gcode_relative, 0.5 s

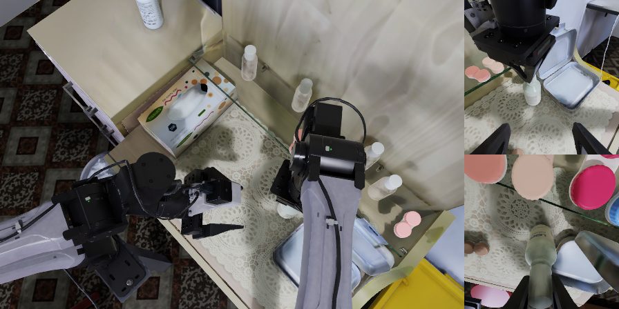R 341 19 124, 0 1 -100, 32 -95 -1, 23. L 243 82 165, 64 -63 -44, -70 -71 1, 66. Camera 158 -1 798, 22 24 -95, 71 -70 -1

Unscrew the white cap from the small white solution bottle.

T1 G91 G1 X-0.1 Y0.0 Z-0.2 A0.0 B-0.1 C0.2 S8.8
T2 G91 G1 X-0.5 Y0.4 Z-0.5 A0.1 B0.3 C0.1 S66.4
